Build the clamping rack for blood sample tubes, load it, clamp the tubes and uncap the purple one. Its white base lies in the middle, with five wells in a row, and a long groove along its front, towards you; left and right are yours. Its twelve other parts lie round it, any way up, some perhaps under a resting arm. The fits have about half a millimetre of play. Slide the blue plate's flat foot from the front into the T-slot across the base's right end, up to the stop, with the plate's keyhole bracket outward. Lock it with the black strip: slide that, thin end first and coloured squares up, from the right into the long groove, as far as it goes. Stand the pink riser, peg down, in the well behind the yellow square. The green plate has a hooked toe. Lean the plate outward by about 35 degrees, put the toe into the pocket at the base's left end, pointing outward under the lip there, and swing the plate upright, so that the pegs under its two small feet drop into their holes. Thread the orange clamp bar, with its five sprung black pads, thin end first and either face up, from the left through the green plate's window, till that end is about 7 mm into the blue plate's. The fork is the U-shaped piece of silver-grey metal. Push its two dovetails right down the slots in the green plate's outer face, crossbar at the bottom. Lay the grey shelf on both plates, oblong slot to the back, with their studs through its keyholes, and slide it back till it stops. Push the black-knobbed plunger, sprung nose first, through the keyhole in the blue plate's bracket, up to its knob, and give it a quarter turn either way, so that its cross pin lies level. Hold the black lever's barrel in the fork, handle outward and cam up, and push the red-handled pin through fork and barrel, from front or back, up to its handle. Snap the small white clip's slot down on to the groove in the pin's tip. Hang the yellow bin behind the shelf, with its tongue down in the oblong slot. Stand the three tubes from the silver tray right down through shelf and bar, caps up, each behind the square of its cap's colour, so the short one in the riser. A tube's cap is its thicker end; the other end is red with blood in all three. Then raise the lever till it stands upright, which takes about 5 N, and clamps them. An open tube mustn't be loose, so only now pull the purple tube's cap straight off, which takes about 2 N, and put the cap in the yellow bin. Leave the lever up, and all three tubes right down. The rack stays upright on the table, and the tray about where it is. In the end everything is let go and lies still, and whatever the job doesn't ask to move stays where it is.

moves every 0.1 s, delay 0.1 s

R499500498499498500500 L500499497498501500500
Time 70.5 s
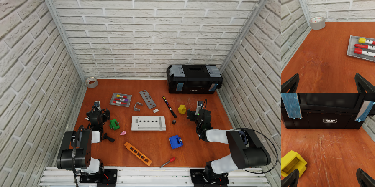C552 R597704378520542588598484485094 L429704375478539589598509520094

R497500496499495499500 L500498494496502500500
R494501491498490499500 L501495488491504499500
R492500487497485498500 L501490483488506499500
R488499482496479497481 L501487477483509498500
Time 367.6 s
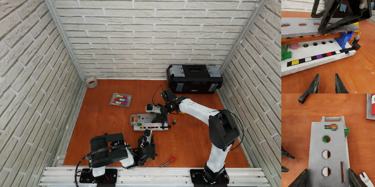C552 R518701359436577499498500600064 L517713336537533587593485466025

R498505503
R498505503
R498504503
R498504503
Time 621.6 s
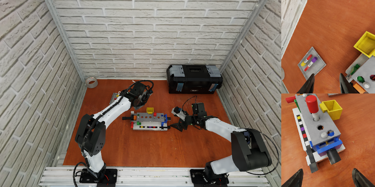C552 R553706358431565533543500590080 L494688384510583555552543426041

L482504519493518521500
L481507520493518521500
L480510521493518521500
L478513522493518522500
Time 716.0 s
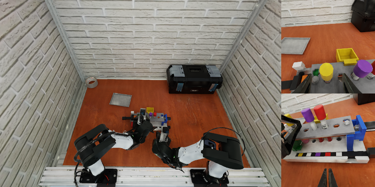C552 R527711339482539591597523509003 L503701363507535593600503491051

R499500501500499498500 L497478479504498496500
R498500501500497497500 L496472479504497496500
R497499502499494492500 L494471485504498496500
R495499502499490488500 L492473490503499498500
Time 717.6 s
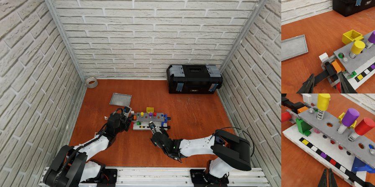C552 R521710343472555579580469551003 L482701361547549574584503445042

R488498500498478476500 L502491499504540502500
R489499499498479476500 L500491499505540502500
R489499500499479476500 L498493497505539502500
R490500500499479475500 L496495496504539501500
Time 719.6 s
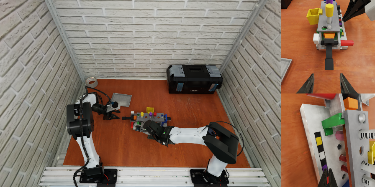C552 R514714350477574564517439577003 L465705365582557499499499400042

R491501502 L501497497
R493501501 L501497497
R495501501 L501497497
R495502501 L501497497
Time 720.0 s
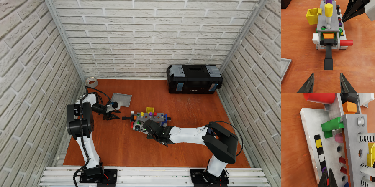C552 R513714350476573564517439577003 L465705365582557499499499400042

R495502501 L501497497
R495502501 L501498498
R496502501 L501498499
R496502500 L501498500
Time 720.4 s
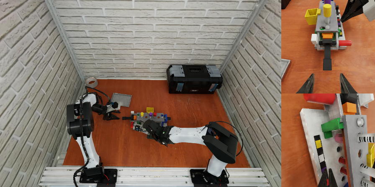C552 R513714350476573564517439577003 L465705365582557498498499400042

R497502500 L501498500
R497501500 L501498500
R497501500
R497501500
R497501500 L501498500
R497501500 L501498501
R498501500
hold
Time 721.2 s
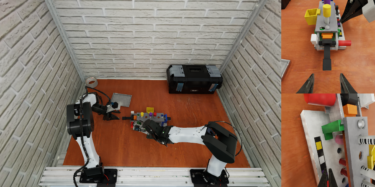C552 R512714350476574563517439578003 L466705364582557498498499400042

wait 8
R499502502 L501502500
R499504503 L503504500
R498507506 L507509499
R497508509 L510514499
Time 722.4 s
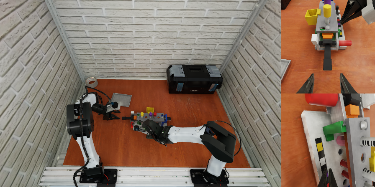C552 R512715350476574563517439578003 L465705365582557498498500400042

R496508510 L514519498
R496507509 L514519499
R497505506 L510515501
R499507502499499499500 L508513502
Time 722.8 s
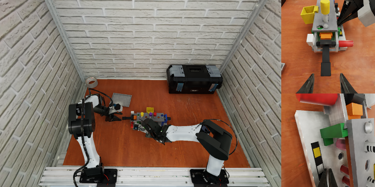C552 R511717353475573563517439577003 L469709364582558497497499400042

R502508500 L508512501
R504510498497499497500 L509513499
R505512497497500497500 L509513499
R505511497497500497500 L507510500
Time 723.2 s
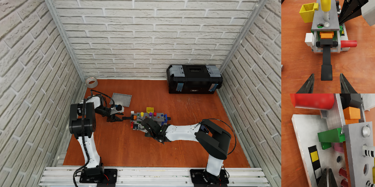C552 R510717355474573564517439577003 L471711364581558498497500400042

R507513496497500496500 L507510500
R508515494496500496500 L507512499
R508515494496500496500 L507511497
R508515494496500496500 L505509498
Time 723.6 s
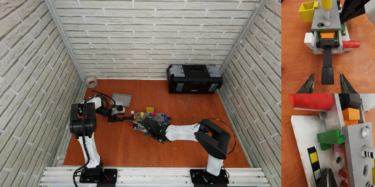C552 R510717355474572564518439577003 L472713365581558498497501400042

R508515494496500495500 L504508498
R508515494496500495500 L504507498
R508514494496500495500 L504507497
R509514494496500495500 L504507497
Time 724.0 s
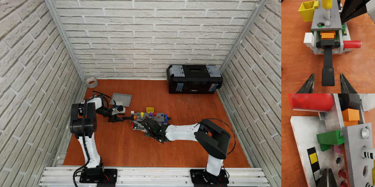C552 R509717355474572564518439577003 L472713365581558499497502400042

R509514494496500495500 L504507497
R509514494496500495500 L504507497
R509514494496500495500 L504507497
R509514494496500495500 L504507497
R508514494496499496500 L504507497
R509514494496500495500 L504507497
R509514494496500495500 L503506497
R509514494496500495500 L502504499
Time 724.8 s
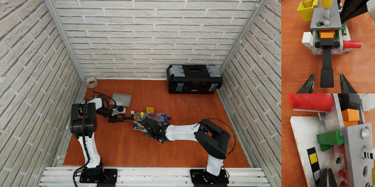C552 R509717355474572564518439577003 L472714364581558499498501400042

R509514494496500496500 L501503500
R509514494496500496500 L501502500
R509514493496500495500 L501502499
R509514494496500495500 L501502499
R509514494496500496500 L501502499
R509514494496500496500 L501502499
R509514494496500495500 L501502499
R509514494496500495500 L501502499
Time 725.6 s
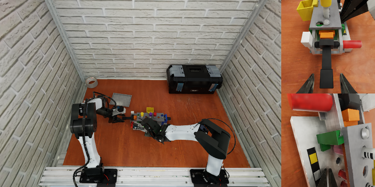C552 R509717355474572564518439577003 L473714364581558499498501400042

R509514494496500495500 L501502499
R509514494496500495500
R509514494496500496500
R508514494496500496500
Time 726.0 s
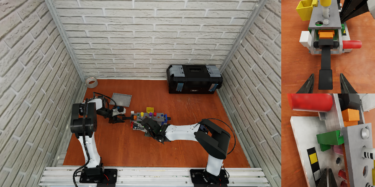C552 R509717355474572564518439577003 L473715364582558498498500400042

R509514493496500495500 L500500500499500500474
R509514494496500495500 L500500500499500500474
R509514494496500495500 L500500500500500500486
R509514494496500496500
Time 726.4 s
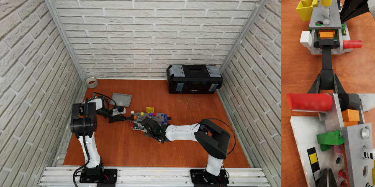C552 R509717355474572564518439577003 L473715364582557498498500400020

R509514494496500495500
R509514494496500495500
R509514494496500495500 L500499500500500501506
R509514494496500495500
R509514494496500495500
R509514494496500495500
R509514494496500496500 L500496500
R509514494496500496500 L500494500
R509514494496500495500 L500488500
R509514494496500495500 L501482500
R508514494496500495500 L502477500
R509514494496500495500 L503473500
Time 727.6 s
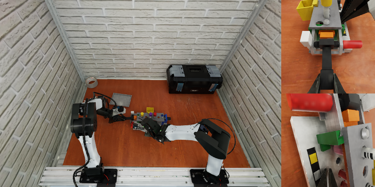C552 R509717355474572564518439577003 L473715364582557498499498400020

R509514494496500496500 L503473500
R509514493496499496500 L503475500
R509514493496500495500 L503477500502501499490
R509514493496500495500 L503479500
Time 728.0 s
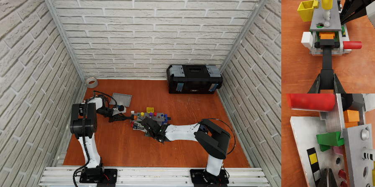C552 R509717355474572564518438577003 L473713364581559498498498400020

R509514493496499496500 L504477500502501503490
R509514493496500495500 L505475500502500507490
R509514493496500495500 L506472500502500515490
R509514493496499495500 L507470500502500520490
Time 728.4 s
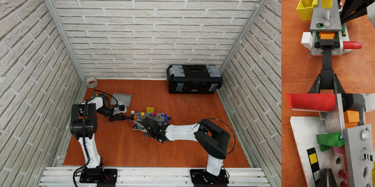C552 R509717355474572564518438577003 L473712364577564497498498400019

R509514493496500496500 L509470500502500523490
R509514493496500495500 L511470499502500524490
R509514493496499495500 L514472499502500524490
R509514493496500495500 L516474499502500524490
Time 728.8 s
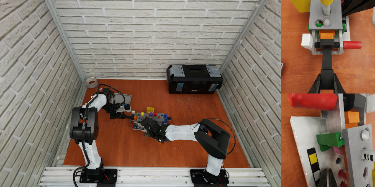C552 R509717355474572564518438577003 L473708364557582497498498400019

R509514493496500495500 L518476499502499523490
R509514493496499496500 L520477498502500523490
R508514493495499496500 L520479497502499523490
R508514493495499496500 L521481497502499523490
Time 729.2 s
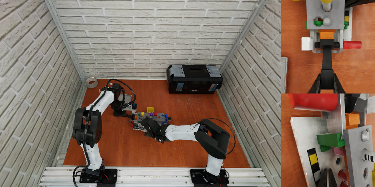C552 R510717355474572564518438577003 L475704365530595498498499400019

R508514492495499496500 L520484497501499517490
R508514492495499496500 L520486498500499512490
R508514493495499496500 L518489497500499505507
R508514493496499496500 L516491498
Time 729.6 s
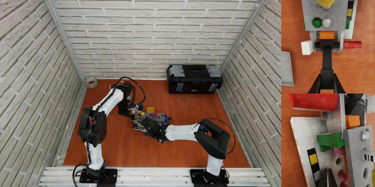C552 R510717355474572564518438577003 L477701365506600499498499400020

R508514493496499496500 L516492498500500496500
R508514493495499496500 L515492498500500495500
R508514493495499496500 L515492498500500495500
R508514492496499496500 L516492498500500495500
R508514492496499496500 L517492498500500495500
R508514493495499496500 L522490498500500495500
R508514493495499496500 L527489498500500495500
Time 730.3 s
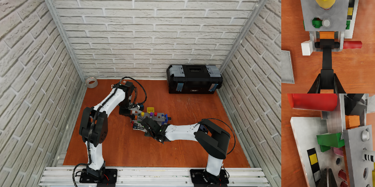C552 R510717355474572564518438577003 L477701364503600499499499400020

R508514492495499496500 L533488498500500494500
R508514492496499496500 L538488498500500493500
R508514493496499496500 L543489498500500491500
R508514492495499496500 L546490497500501489500
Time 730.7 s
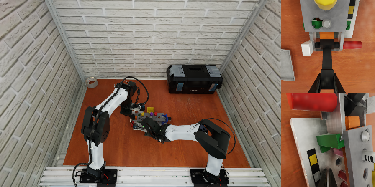C552 R510717355474572564518438576003 L478700364497600499499499400020

R508514492495499496500 L544491498500502488500
R508514491495499496500 L544491499501502487500
R507514491495499496500 L543492499501502486500
R507514491495499496500 L545492499501503486500
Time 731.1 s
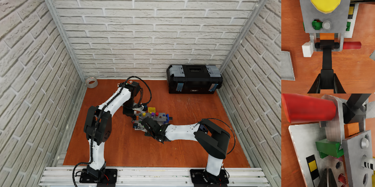C552 R510717356475572565518438576003 L481699364495600498501498400020

R507514491495499496500 L546493500501503485500
R507514491495499496500 L548493500500503485500
R507514491495499496500 L549494500501503484500
R507514490495499496500 L547494500501503484500
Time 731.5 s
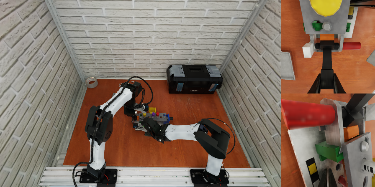C552 R510717356475572565518438576003 L482699363493600498501498400020

R507514490495499496500 L546494500501503483500
R507514490495499496500 L544495501501504483500
R507514490495499496500 L544495501501504483500
R507514490495499496500 L544495501501504483500
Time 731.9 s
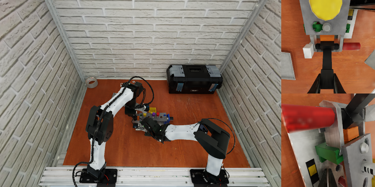C552 R510717356475572565518438576003 L483699363493600498502498400020

R507514490495499496500 L543495501501504483500
R507514490495499496500 L543495501501504483500
R507514490495499496500 L543495501501504483500
R507514490495499496500 L545495501501504483500
R507514491495499496500 L547495501501504483500
R507514491495499496500 L548495501501504483500
R507514490495499496500 L549496501501504483500
R507514490495499496500 L549496501501504483500
R507514490495499496500 L548496501501504483500
R507514490495499496500 L547496501500504483500
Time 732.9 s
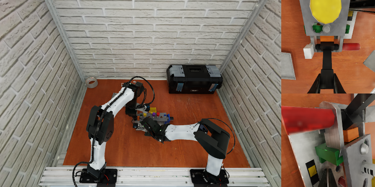C552 R510717356475572565518438576003 L484699363492600498502499400020

R507514490495499496500 L546497501500504482500
R507514490495499496500 L546497501501504482500
R507514490495499496500 L545497501501504482500
R507514490495499496500 L545497501501504482500
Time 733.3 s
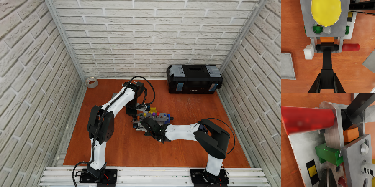C552 R510717356475572565518438576003 L484698363492600498502498400020

R507514490495499496500 L545497501501504482500
R507514490495499496500 L544497501501504482500
R507514490495499496500 L546498501501504482500
R507514490495499496500 L547499501501504482500
R507514491495499496500 L548500501500504482500
R507514491495499496500 L549501501500504482500
R507514490495499496500 L549501501500504482500
R507514490495498496500 L548501501500504482500
R507514490495499496500 L548501501500504482500
R507514490495499496500 L547501501500504482500
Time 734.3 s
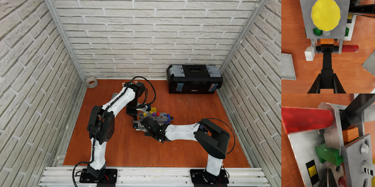C552 R510717356475572565518438576003 L485698363492600499502499400020

R507514490495498496500 L547501501500504482500
R507514490495499496500 L546501501500504483500
R507514490495498496500 L546501501500504483500
R507514490495498496500 L546501501500504483500
R507514490495498496500 L545502502500504483500
R507514490495499496500 L545502502500504483500
R507514490495499496500 L544502502500504483500
R507514490495498496500 L544502502500504483500
R507514490495499496500 L545504502500504483500
R507514490495499496500 L546505502500504483500
R507514490495498496500 L548507502500504483500
R507514490495498496500 L549509502500504483500
R507514490495498496500 L548509502500504483500
R507514490495499496500 L547508502500504483500
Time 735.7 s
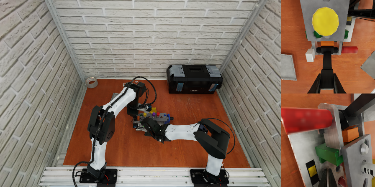C552 R510717356475572565518438576003 L486698363492600499502499400020

R507514490495499496500 L547508502499504483500
R507514490495498496500 L547508502499504483500
R507514490495498496500 L547508502499504483500
R507514490495498496500 L546508502499504483500
R507514490495498496500 L546509502499504483500
R507514490495499496500 L546508502500504483500
R506514490495499496500 L546509502499504483500
R504514490495498496500 L546508502499504483500
R502513490495499496500 L546508502499504483500
R500512490495499496500 L545508502499504483500
R498512491495499496500 L545509502499504483500
R497512490495499497500 L545509502499504483500
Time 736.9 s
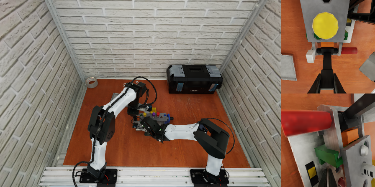C552 R509717356476572565518438576003 L487698363492600499502500400020

R496511489495499497500 L545508502499504483500
R495511489495499497500 L545508502499504483500
R495510488495499497500 L546508502499504483500
R496510488495499498500 L546507502499504483500
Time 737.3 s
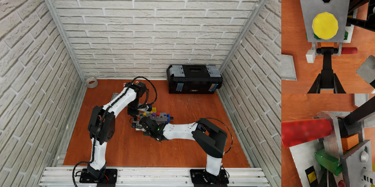C552 R508717357477573565517438576003 L487698363492600500502500400020

R497510488495499498500 L547505502499504484500
R497510488496498499500 L547504502499504485500
R497510488496498499500 L548503502499504485500
R497510488496498499500 L547502501500504486500
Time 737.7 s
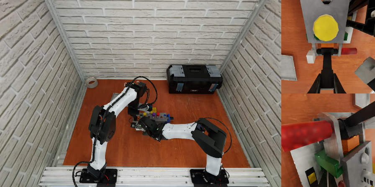C552 R507717357478573564517438577003 L487698363492600499502499400020

R497510488496498499500 L546501501500504486500
R497510488496498499500 L545501501500504486500
R497510488496498499500 L542501501500504486500
R497510488496498499500 L539502501500504486500
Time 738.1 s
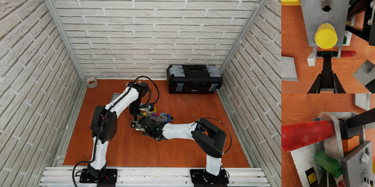C552 R507717357478573564517438576003 L490698363491600499502499400020

R498510488496498499500 L538502501500504486500
R498510488496498499500 L537502501500504486500
R498510488496498499500 L536502501500504486500
R498510489496498499500 L536502502500504486500
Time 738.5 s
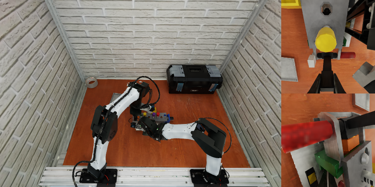C552 R507717357478573565517438576003 L491698363492600499501499400020

R498510488496498499500 L535502502500503486500
R498510488496498499500 L534502502499503486500
R498510488495498499500 L533502502499503487500
R498510488495497499500 L533502502500504487500
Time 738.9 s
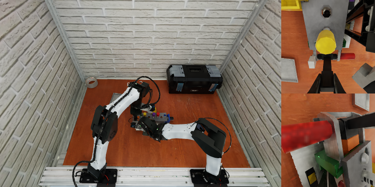C552 R507717357478573565518438576003 L491698363492600499501499400020

R498510488495497499500 L533502502500504487500
R498510488495497499500 L517501500500502493500
R498510488495497499500 L502500499500500499500
R498510488496497499500 L499500499500500500500
R498510488495497499500 L500500498500501500534
R498510489495497499500 L501500500501501499534
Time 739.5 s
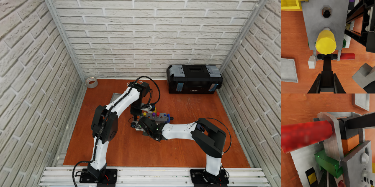C552 R507717357478573565518438576003 L491698363493600499501499400026

R498510488495497499500 L500499501501501500521
R498510488495497499500 L500497503
R498510488495497499500 L499497504503500500500
R498510488495497499500 L499497504503500501500
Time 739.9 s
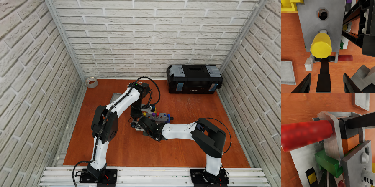C552 R507717357478573565518438576003 L492699362494600497501497400053

R498510488495497499500 L499494504503500501500
R498510488495497499500 L499491504503501501500
R498510488495497499500 L499485504503501501500
R498510488495497499500 L499479504503500501500
R498510488495497499500 L500472504503500501500
R498510488495497499500 L499470503
R498510488495497499500 L498471501503500501500
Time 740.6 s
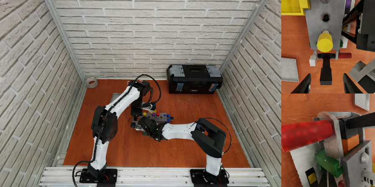C552 R507717357478573565518438576003 L493693363495600499501499400053

R498510488496497499500 L496474499504500500500
R498510489495497499500 L495479498505500500500
R498510488495497499500 L496478500507500498500
R498510489496497499500 L497477501508500497500
